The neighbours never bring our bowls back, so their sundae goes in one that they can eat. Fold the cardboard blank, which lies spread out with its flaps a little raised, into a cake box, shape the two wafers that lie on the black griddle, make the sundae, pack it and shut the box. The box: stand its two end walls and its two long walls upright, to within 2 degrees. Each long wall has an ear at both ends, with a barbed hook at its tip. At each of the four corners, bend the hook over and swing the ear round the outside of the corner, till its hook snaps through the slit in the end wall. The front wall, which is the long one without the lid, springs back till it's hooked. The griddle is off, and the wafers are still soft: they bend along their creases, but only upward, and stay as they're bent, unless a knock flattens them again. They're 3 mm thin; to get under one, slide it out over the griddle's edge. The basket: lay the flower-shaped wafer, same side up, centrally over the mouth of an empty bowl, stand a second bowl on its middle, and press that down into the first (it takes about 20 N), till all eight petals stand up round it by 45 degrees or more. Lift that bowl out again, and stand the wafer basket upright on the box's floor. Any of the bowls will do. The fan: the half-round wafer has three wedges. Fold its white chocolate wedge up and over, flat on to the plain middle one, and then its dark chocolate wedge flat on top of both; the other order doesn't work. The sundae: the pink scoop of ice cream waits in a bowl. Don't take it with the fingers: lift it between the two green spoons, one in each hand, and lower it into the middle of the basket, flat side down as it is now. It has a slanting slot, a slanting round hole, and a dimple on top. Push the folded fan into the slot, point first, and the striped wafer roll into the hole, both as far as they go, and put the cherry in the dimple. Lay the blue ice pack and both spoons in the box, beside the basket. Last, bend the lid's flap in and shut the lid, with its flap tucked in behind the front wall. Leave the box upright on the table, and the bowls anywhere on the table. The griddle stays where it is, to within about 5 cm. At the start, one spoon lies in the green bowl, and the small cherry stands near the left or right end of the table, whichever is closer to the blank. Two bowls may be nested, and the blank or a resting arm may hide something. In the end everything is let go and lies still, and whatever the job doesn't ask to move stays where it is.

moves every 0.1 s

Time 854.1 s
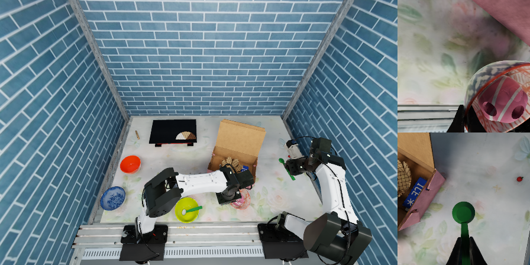C550 R605680349485587546596502528010 L538707319516599503596484523005

L503505502503501485496
R500498501 L504498502502501487496
R501499500 L510493503502501489496
R500500500 L508498501500501493496
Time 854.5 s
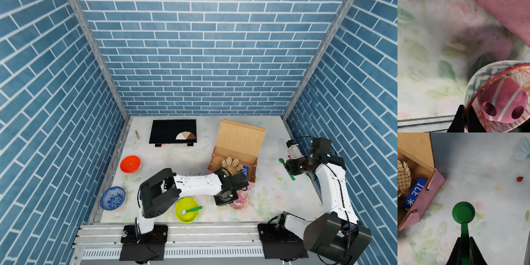C550 R605680349485587546596502528010 L538710319523597506595477523005

L504502498499501495496
L500505497499501497496
L499507497
L499508497
